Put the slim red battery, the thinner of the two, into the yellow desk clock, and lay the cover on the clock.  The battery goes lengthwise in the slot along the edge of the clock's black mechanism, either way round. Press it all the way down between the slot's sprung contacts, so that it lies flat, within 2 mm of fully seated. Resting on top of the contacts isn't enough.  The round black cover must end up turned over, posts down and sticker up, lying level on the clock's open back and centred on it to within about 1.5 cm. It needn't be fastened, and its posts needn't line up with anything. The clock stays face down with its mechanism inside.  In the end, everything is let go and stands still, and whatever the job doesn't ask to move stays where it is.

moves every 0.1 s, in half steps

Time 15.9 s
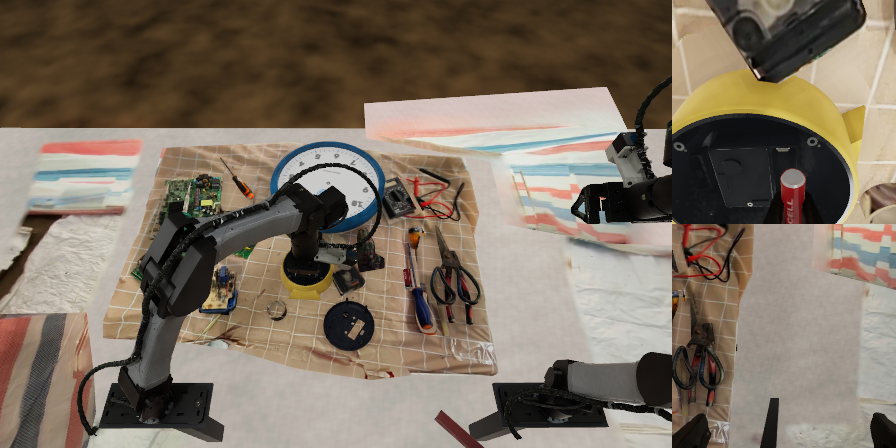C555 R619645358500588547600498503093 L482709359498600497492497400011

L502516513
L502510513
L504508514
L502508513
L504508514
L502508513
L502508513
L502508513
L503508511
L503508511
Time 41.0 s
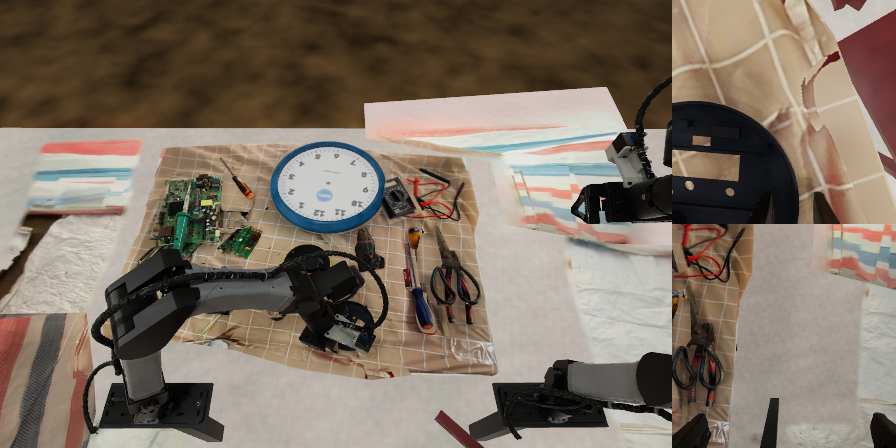C555 R619645358500588547600498503093 L501717318534592480452498412024

L506506494
L506506494
L506506494
L506506494
L506506494
L506506494
L506504494
L504504493
L504500495
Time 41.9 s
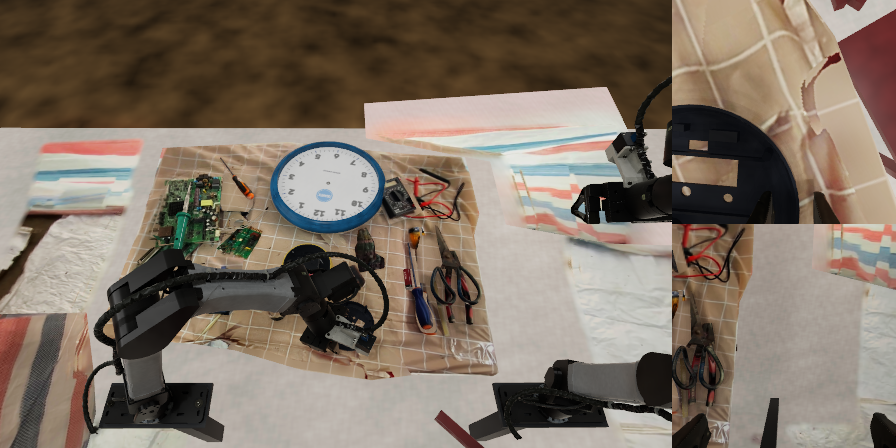C555 R619645358500588547600498503093 L501717317534592479452498412024

L504500495
L504500495
L503500497
L501500496
L501500496
L501500496
L501500496
L501500496
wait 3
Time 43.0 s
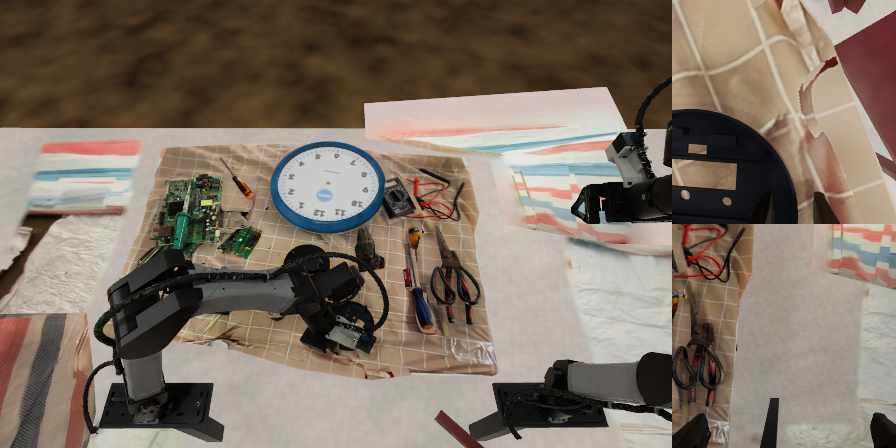C555 R619645358500588547600498503093 L502717317534591479451498413024

hold
L500504500500500500476
L500506500500500500476
R486506498500500508500 L500506500500500500491
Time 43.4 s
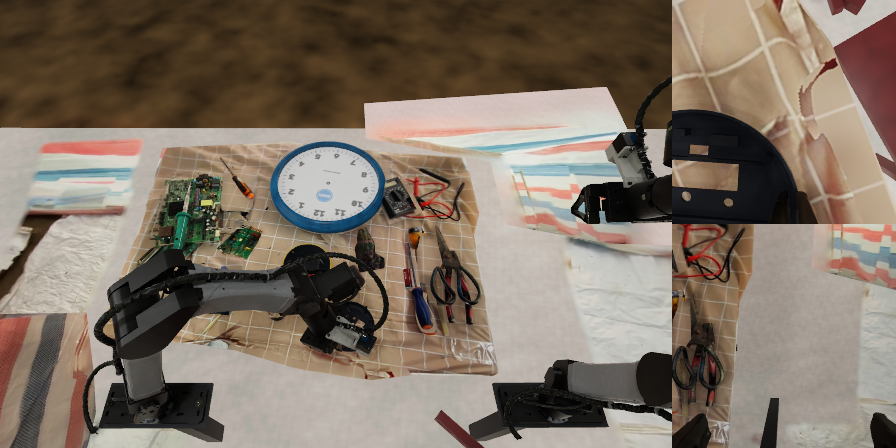C555 R619645358500588547600498503093 L502717317535591478451498413006

R472510496498498514500 L500506500500500500495
R436524491496498534492 L498506499499500502495
R404534485493496550492 L498504499499500502495
R376538481492496567488 L498492499502500501495
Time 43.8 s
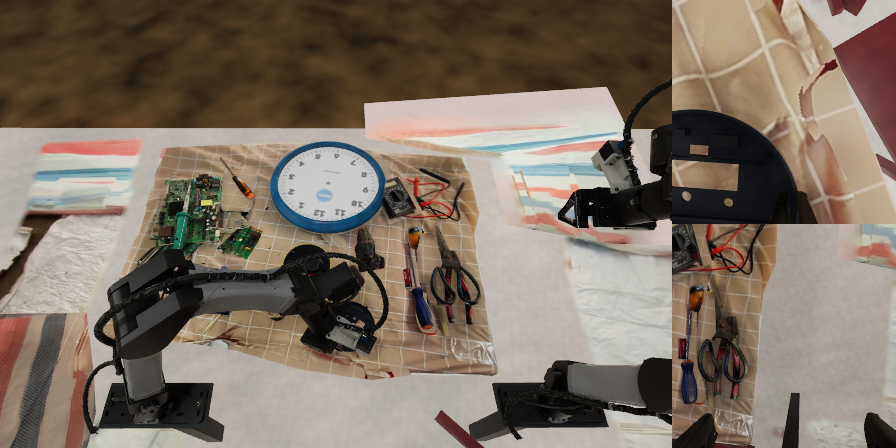C555 R610650356487589543599513504084 L502717317535591478451498413006

R365534484494498574492 L498480499
R360532487495498578489 L499446502509500497495
R357528488496498580493 L501412502515500492495
R358524492496498582490 L503376505520500489495
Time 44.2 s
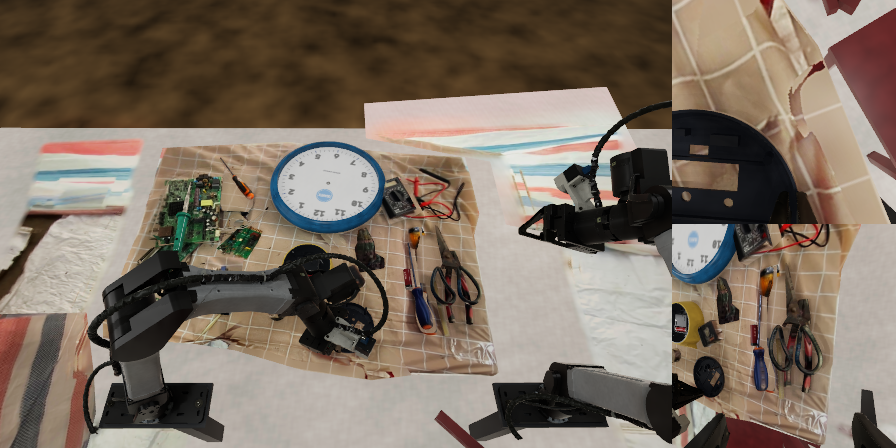C555 R590659352456582537588547502071 L501714315535591479450499414006

R357520494496500582493 L507352512524498484495
R358514499498500583489 L505350525526496485495
R360510499498500583492 L493360529524496489495
R361504502499500585489 L477382554517486491495
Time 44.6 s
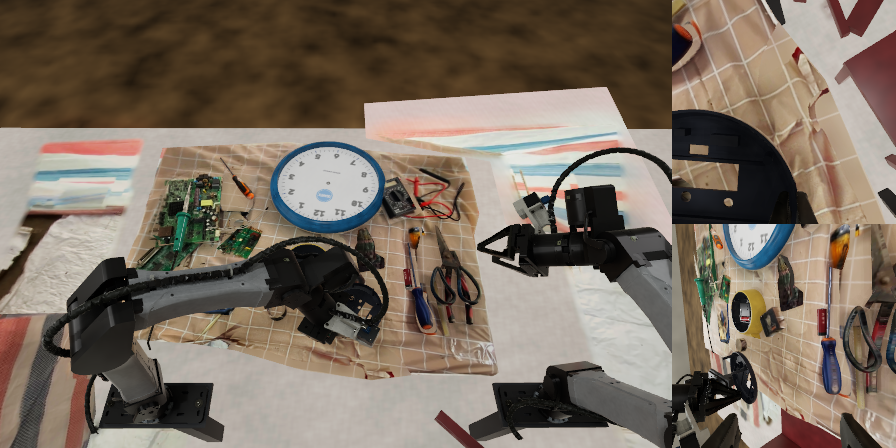C555 R569669348429563532565576498057 L503693317543590488450512414006

R362498506501500586493 L467396576512476489495
R364490509503500587490 L455408606505468485495
R365480511505502587493 L453410628502462480495
R370470515510502578493 L470432604502472480495
